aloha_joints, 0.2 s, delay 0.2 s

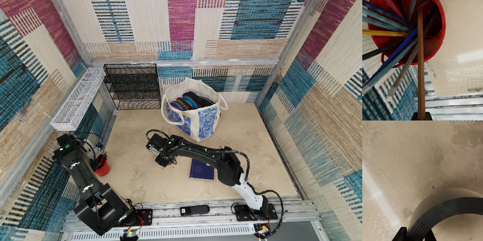R joints 60 134 121 -58 -1 1, 260 161 70, 16 29 -94, 87 -50 0, 18. L joints 42 74 71 -72 -8 64, 170 496 172, 9 27 -96, -32 -90 -28, 5. Camera -133 66 869, 65 -2 -76, -4 -100 0
[0.739, 1.296, 1.236, -1.265, -0.141, 1.109, 0.05, 1.056, 2.335, 2.115, -1.018, -0.014, 0.012, 0.19]

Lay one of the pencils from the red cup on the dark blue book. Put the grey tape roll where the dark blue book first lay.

[0.734, 1.189, 1.283, -1.372, -0.134, 0.995, 0.00, 1.034, 2.024, 1.744, -0.926, 0.015, 0.091, 0.00]
